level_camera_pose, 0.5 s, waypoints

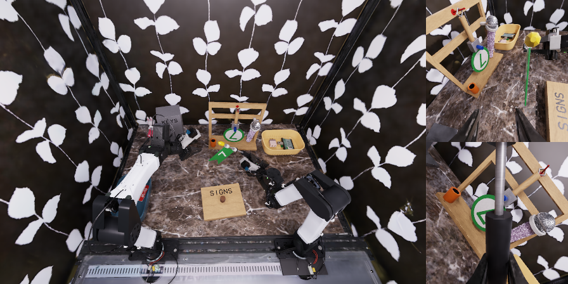R 197 723 517, -35 1 94, 60 -76 23, 22. L -64 623 500, 77 45 46, 42 18 -89, 43. Camera 873, 1 77 64, 100 -1 0
R549681379465501594560424523022 L484656375577545546542518411043

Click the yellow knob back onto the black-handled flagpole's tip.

R520676399436497577569455556009 L462678379564514576575512435044
